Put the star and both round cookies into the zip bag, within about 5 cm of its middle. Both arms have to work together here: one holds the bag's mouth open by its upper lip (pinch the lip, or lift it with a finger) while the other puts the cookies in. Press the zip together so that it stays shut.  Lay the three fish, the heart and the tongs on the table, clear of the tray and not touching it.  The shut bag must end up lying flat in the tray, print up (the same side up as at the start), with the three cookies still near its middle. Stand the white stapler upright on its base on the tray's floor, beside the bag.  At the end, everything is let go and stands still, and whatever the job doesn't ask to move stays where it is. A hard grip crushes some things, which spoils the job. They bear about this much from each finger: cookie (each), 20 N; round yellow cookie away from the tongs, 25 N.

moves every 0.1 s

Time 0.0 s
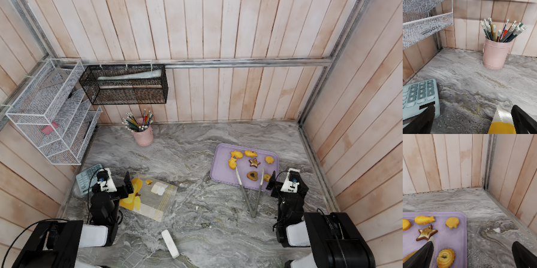C550 R578692355529513595596500471093 L404693358483519597598495518093

R491502499493497500492
R481504499487494500492
R474505499481491501484
R469512500476489501484
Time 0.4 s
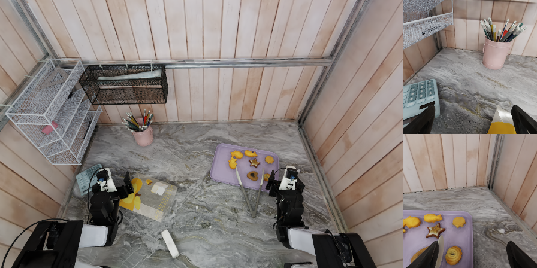C550 R573688356524518595597498476077 L404693358483519597598495518093

R469524497470489501484
R468532493467489501484
R468532491466489501484
R468528490467489501484
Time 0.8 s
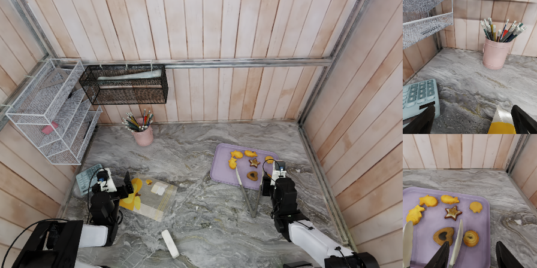C550 R563692356512542590599494490052 L404693358483519597598495518093

R469523489469490501484
R469521488470490501484
R469522487470490501491
R469522487469490500500
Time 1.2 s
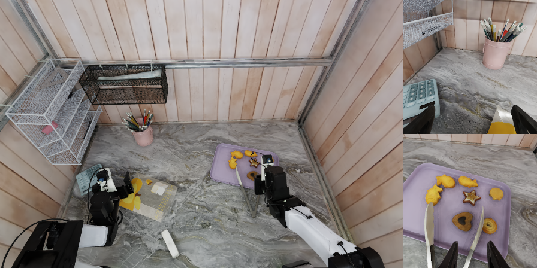C550 R553695356502563577600493503034 L404693358483519597598495518093

R469520486470490500500
R470517486472490501500
R479514486478493501500
R483513485480494501500
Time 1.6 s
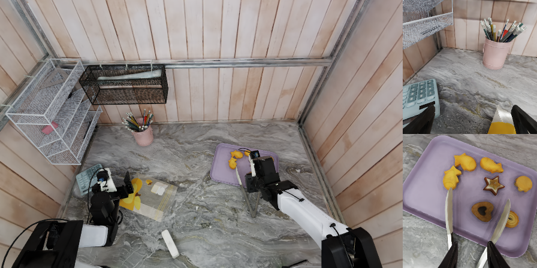C550 R545697356495578563599495513034 L404693358483519597598495518093

R484511487482494500500
R482508490483494500500
R484506491485495500500
R487505491487496500500
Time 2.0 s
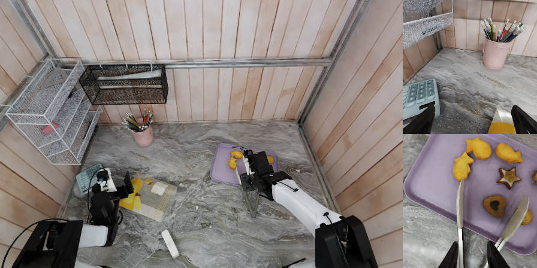C550 R540700354492586550598498520034 L404693358483519597598495518093

R489505491488497500500
R489505492489497500500
R489505493489496500500
R490504493490497500500
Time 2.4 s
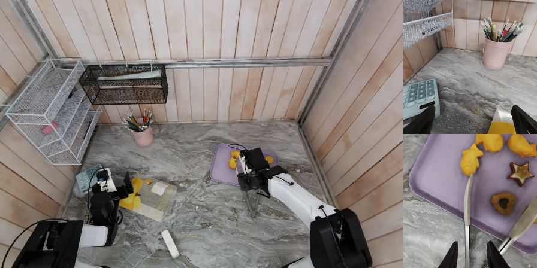C550 R537701354490590542597499523034 L404693358483519597598495518093

R493503493492498500500
R495502493494498500500
R497502494496499500500
R497501496496499500500
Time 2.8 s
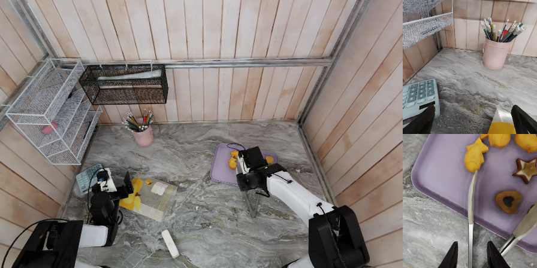C550 R536701353490591539597501524034 L404693358483519597598495518093

R497501497497499500500
R497501497
R498501497
R499501498
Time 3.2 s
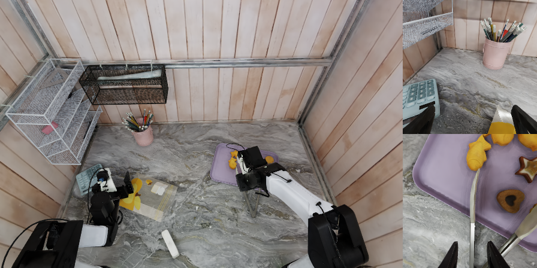C550 R535701352489592537597501525034 L404693358483519597598495518093

hold
hold
hold
hold
R500509499497501499500
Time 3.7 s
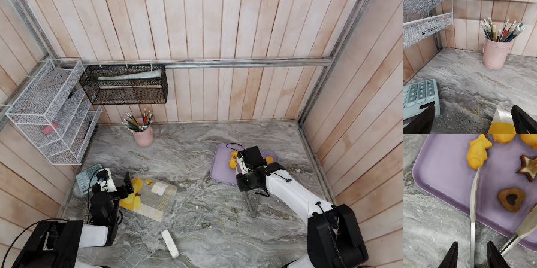C550 R535701352489593536597501525034 L404693358483519597598495518093

R501518497494501498500
R502530494491501497500
R503537491488501496500
R503534491489501496500
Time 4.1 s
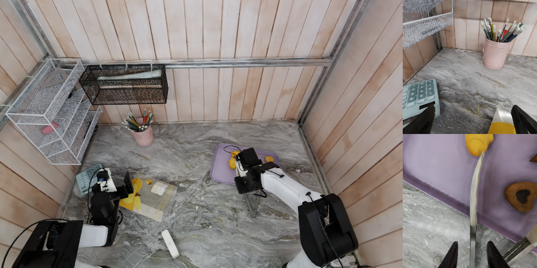C550 R536710351493596527597500525034 L404693358483519597598495518093

R503530491490501497500
R503522493493501498500
R502518494494501498500
R502512495496501499492
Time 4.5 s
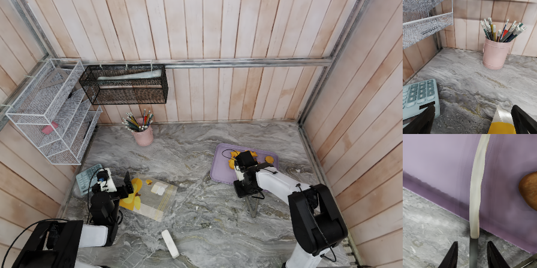C550 R536718349495598519597500525033 L404693358483519597598495518093

R502507497498501499492
R501502498500501500484
R501501498500501500484
R501501498500501500486
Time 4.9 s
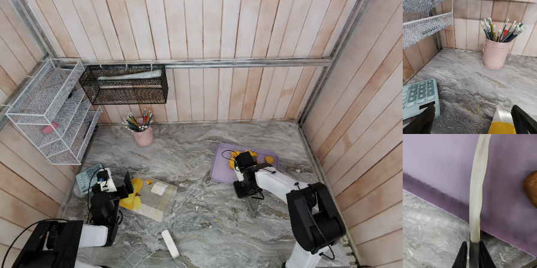C550 R536719349496598518597500525012 L404693358483519597598495518093

R501501498500501500490
R501501498500501500492
R501501498500501500494
R501501498500501500495
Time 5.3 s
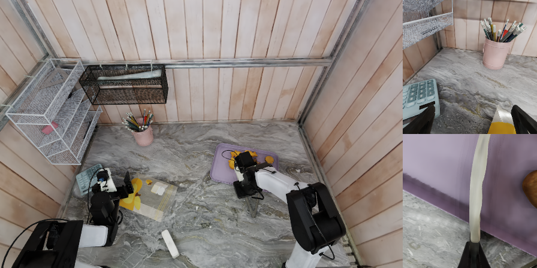C550 R536719349496598518597500524005 L404693358483519597598495518093

R501501498500501500495
R501501498
R501493498
R501484498
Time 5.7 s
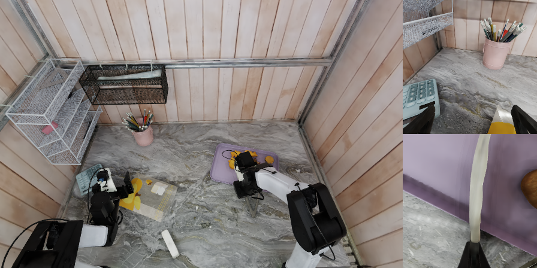C550 R536718349496598519597500524005 L404693358483519597598495518093

R501473498
R501463499
R500461501
R500462502
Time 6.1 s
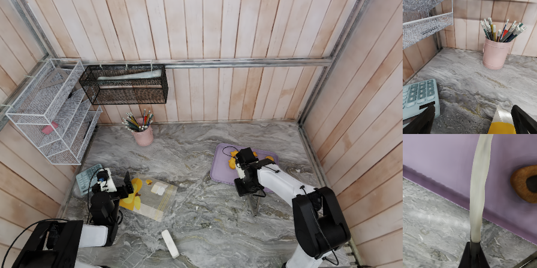C550 R536711348496598518597500524004 L404693358483519597598495518093

R500473501
R501483499
R500489499
R499489502
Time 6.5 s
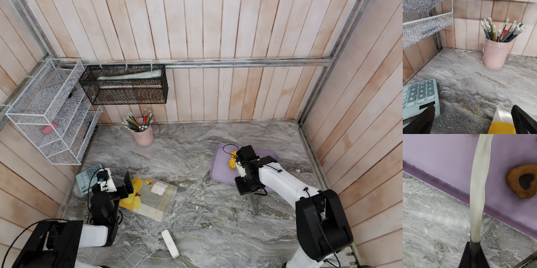C550 R537708347496598517597500523004 L404693358483519597598495518093

R499489503
R499488504
R499489504
R499491504
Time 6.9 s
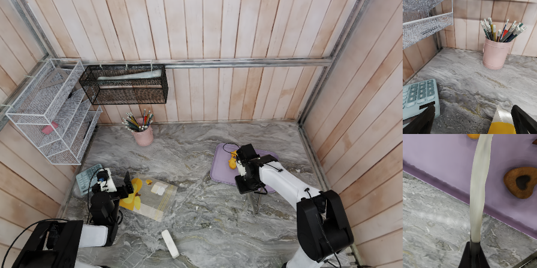C550 R537706348496598518597500523004 L404693358483519597598495518093

R499495502
hold
hold
hold
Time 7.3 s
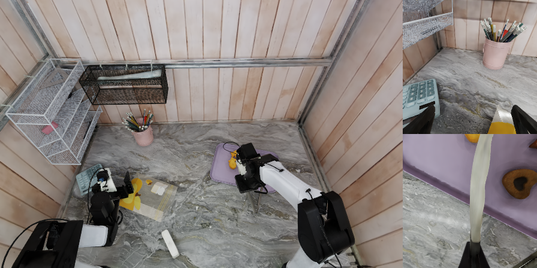C550 R536705348496598518597500523004 L404694358483519597598495518093

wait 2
R496501491500505500496
R493501481500510500496
R489502467499517500496
R490505458499522500496
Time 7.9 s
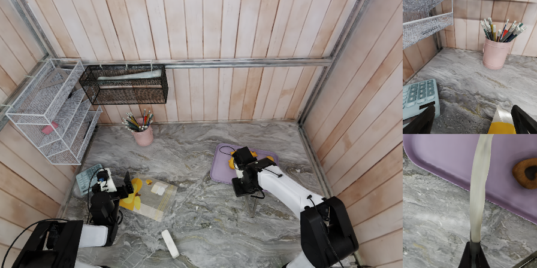C550 R532704342495598519598502517004 L404694358483519597598495518093

R496506467498520499496
R497507467498523498496
R497507466499526498496
R500509469499522497496
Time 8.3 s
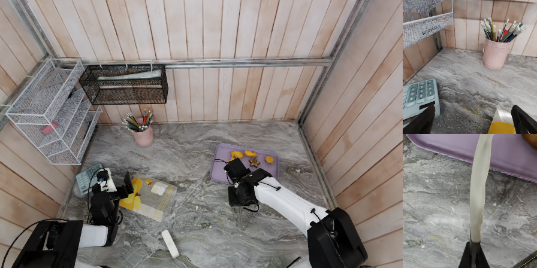C550 R528704334496598519600503502004 L404694358483519597598495518093

R498508466499523497496
R499507466499526497496
R502508471499523496496
R502516470497522497496
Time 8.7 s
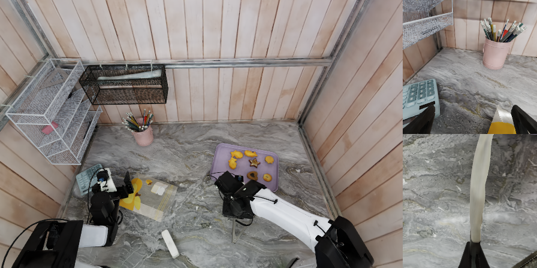C550 R522704322498598519598505483004 L404694358483519597598495518093

R505522473496522498496
R506524476496520497496
R505525485496514499496
R504523495497510500496
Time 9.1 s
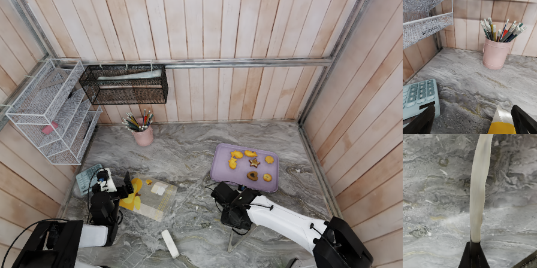C550 R522709315500599515595504469004 L404694358483519597598495518093

R505525498497507500496
R505526497496504500496
R506525498496503499496
R507520498497503499496
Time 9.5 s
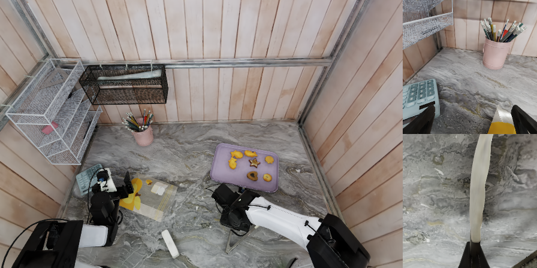C550 R521713315498599513594506466004 L404694358483519597598495518093

R506518498497502498496
R507518497497502498496
R508520497497502497496
R509522496497502497496
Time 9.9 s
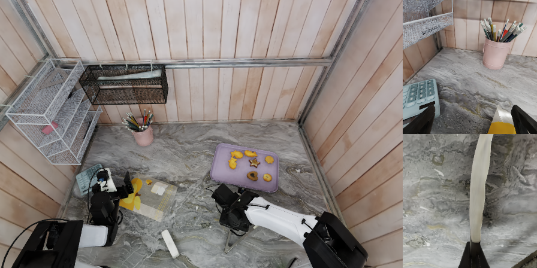C550 R521715316497599513594507466004 L404694358483519597598495518093

R509519496497501497496
R509516496498501497528
R508513497498501497528
R509512496498501496521
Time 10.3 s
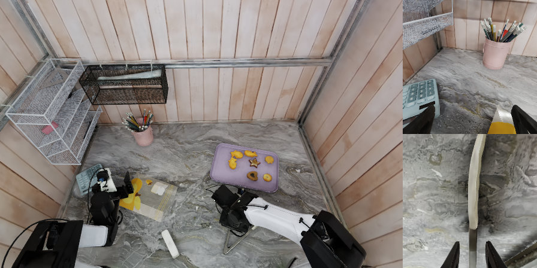C550 R521717316496599513594508466031 L404694358483519597598495518093

R510512496497501496500
R510512495497501496500
R509511496497501496500
R506507497499501497500
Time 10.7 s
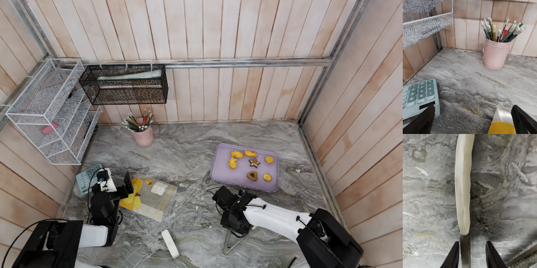C550 R522719315499599510593505465031 L404694358483519597598495518093

R503502500
R502500501
hold
hold
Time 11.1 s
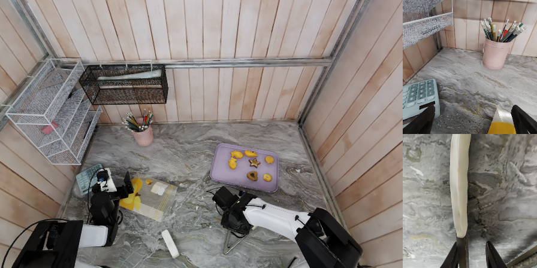C550 R523720315500599511593504465031 L404694358483519597598495518093

hold
hold
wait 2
R497490502503500504500
R495480504506500507500
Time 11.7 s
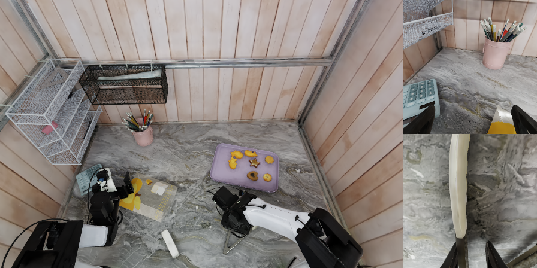C550 R523719315500599512593505465031 L404694358483519597598495518093

R492464510512500512500
R490452514516499515500
R493459525516498511519
R497470534515496506519
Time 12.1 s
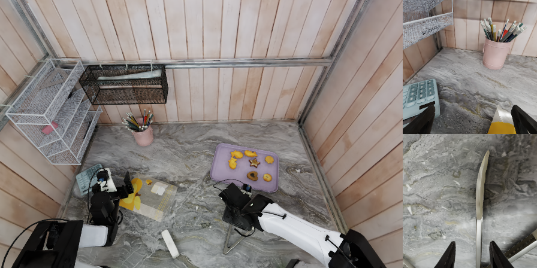C550 R521707318487596526591521466040 L404694358483519597598495518093

R498480538513495501510
R496484546514493499500
R495487551514492498500
R497491555514491496500
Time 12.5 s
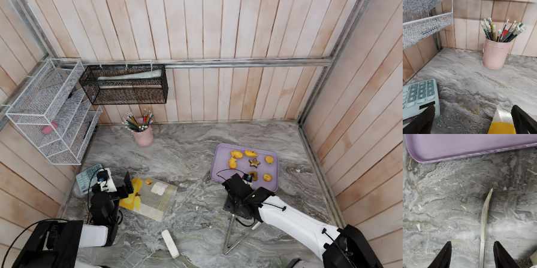C550 R523705330489593535593522470050 L404694358483519597598495518093

R496491543512492497500
R495490544512492497500
R495489547513492497500
R496490556514492496500
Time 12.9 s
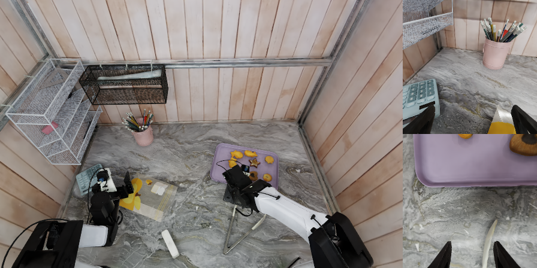C550 R524706342492591541595519475050 L404694358483519597598495518093

R497490545512493497500
R496489545512492496500
R496489548513492496500
R497490556514492495500
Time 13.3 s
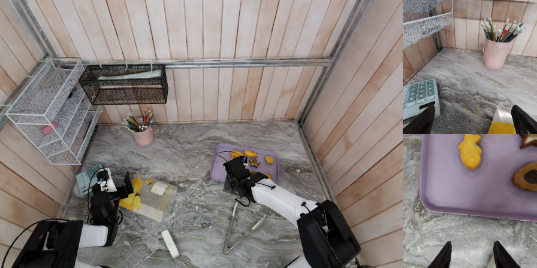C550 R526706353495588547597516481050 L404694358483519597598495518093

R497490545512493497500
R497489546513493496500
R497488549513492496500
R497489555514492496500
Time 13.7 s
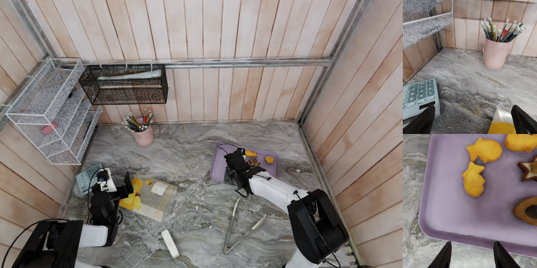C550 R526707362497585552598512486050 L404694358483519597598495518093

R497489545512494497500
R496488539511494497500
R495487535511494497500
R495488536511494498500
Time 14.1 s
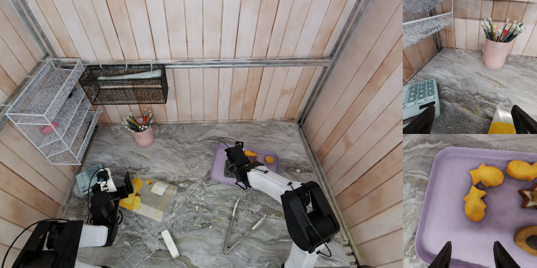C550 R527707372498582558599509490050 L404694358483519597598495518093

R497490533510495498500
R497490529508496498500
R496489526508496499500
R495488524508496499500
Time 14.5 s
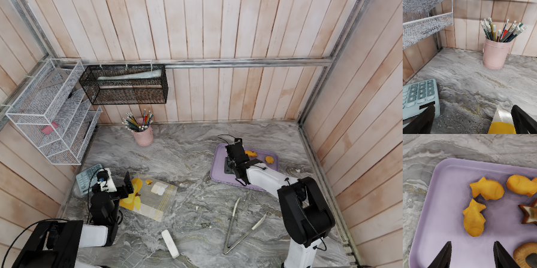C550 R528708378499580561600506493050 L404694358483519597598495518093

R495489523507497500500
R495490523507497500500
R495490523507497500500
R496490520507497500500
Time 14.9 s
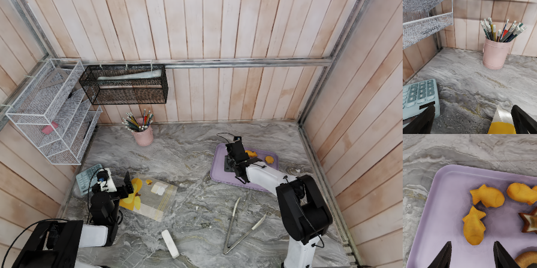C550 R528707381499578562600505495050 L404694358483519597598495518093

R496490518506497500500
R495489515506498501500
R494489514506498501500
R495490514505498501500
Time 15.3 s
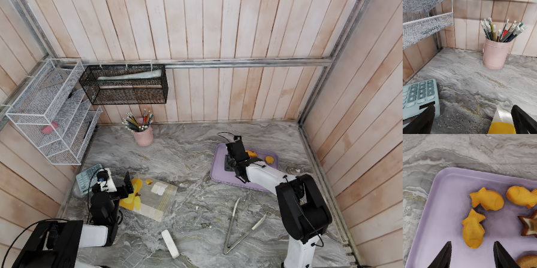C550 R528707382499577563600505495050 L404694358483519597598495518093

R495490513505498501500
R495491511504498501500
R497495507503499501500
R498498503
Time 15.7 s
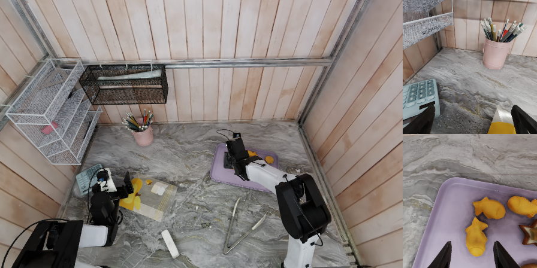C550 R527705385498575566600505497050 L404694358483519597598495518093

hold
hold
hold
R500509500498500500500
R501517500496500499500
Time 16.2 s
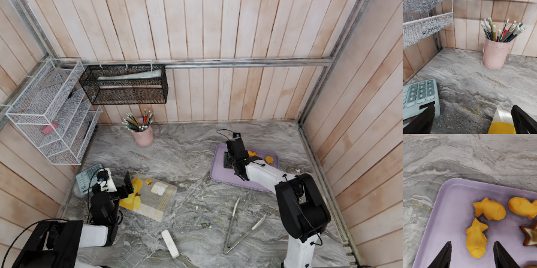C550 R527705385498575567600505497050 L404694358483519597598495518093

R502526500494500498500
R503530499493500497500
R502526498493499498500
R501520497494499498500
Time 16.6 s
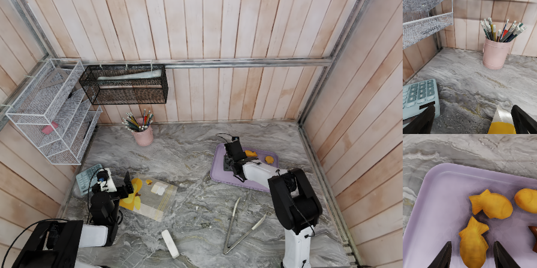C550 R528715386501579561600502496050 L404694358483519597598495518093

R501515496496499499500
R500513495496500499500
R500510495496500499495
R500507495497500500495
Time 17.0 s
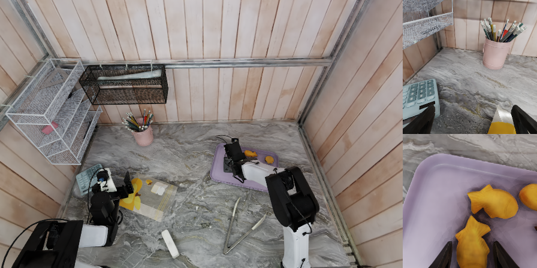C550 R529718385502581559600501496047 L404694358483519597598495518093

R500504496498500500494
R500502496498500500494
R500502496498500500494
R500502496498500500494
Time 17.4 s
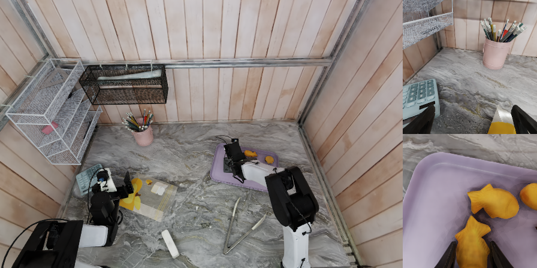C550 R529719385502581559600501496039 L404694358483519597598495518093

R500502496498500500494
R500502496498500500495
R500502496
R500502496
R499493498501500501507
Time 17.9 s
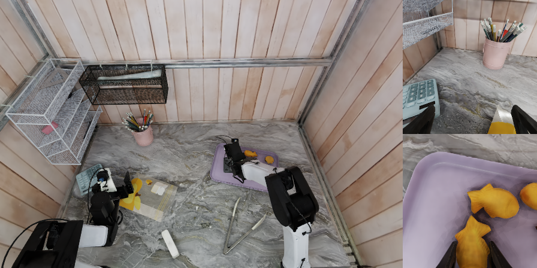C550 R529719385502581559600501496037 L404694358483519597598495518093

R499484499503500502500
R498471501506500503500
R498458504509500504500
R498454506510500504500
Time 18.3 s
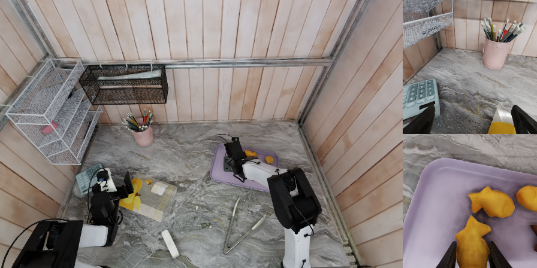C550 R528714385500580561600502497037 L404694358483519597598495518093

R498457506510500504500
R498471504507500503500
R499481503505500502500
R499486503504500501500
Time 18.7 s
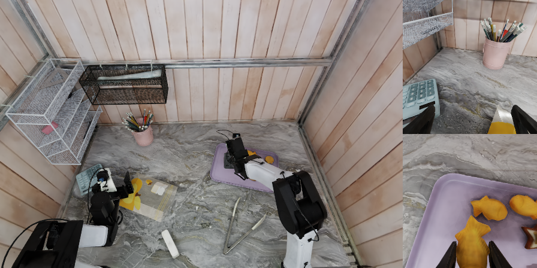C550 R528708386499577563600504497037 L404694358483519597598495518093

R499486503504500501500
R499485503505500501500
R499485504505500501500
R499486504505500501500
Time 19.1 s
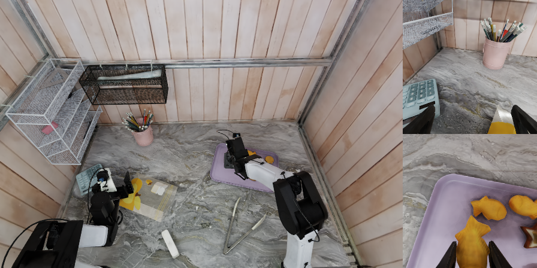C550 R528708386499577564600504497037 L404694358483519597598495518093

R500489503504500501500
R500494503503501501500
hold
hold
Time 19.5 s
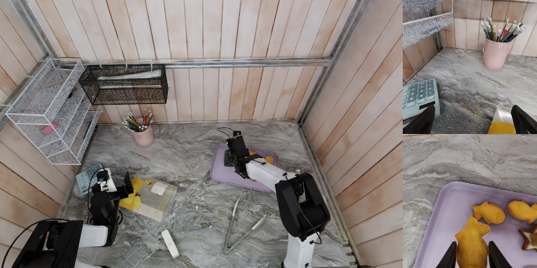C550 R528704387497575567600506497037 L404694358483519597598495518093

R501503499
R502503499
R502503499
R502502499
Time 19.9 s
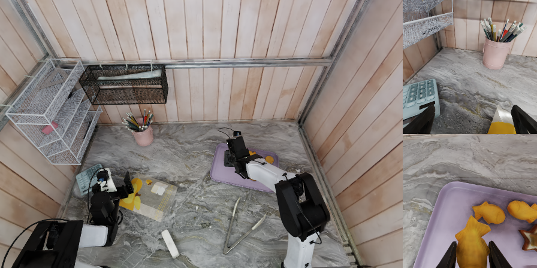C550 R528704387498574567600506497037 L404694358483519597598495518093

R501502499
hold
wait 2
R491500497500498500500
R482500493500496500500
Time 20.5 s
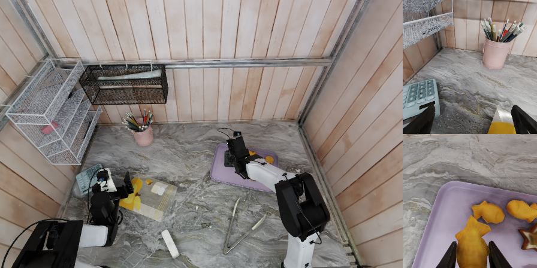C550 R528705387498575567600505497037 L404694358483519597598495518093

R470500488500493500500
R459500484500490500500
R460499484500490501500
R460498485500490501500
